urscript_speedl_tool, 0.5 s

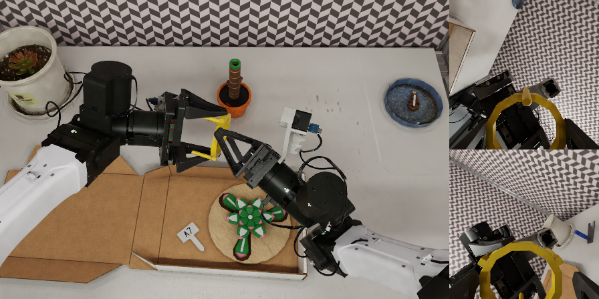R 5 599 333, -74 -17 65, 18 88 43, 93. L -17 597 340, 97 23 6, 17 -85 50, 76. Camera 851, 0 89 46, 100 0 0

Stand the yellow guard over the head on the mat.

speedl(in_tool([0.000, 0.001, 0.000, 0.00, -0.01, 0.00]), a=5) # right
rq_move(1) # right
speedl(in_tool([0.001, 0.000, 0.000, 0.00, 0.00, 0.00]), a=5) # left
rq_move(92) # left
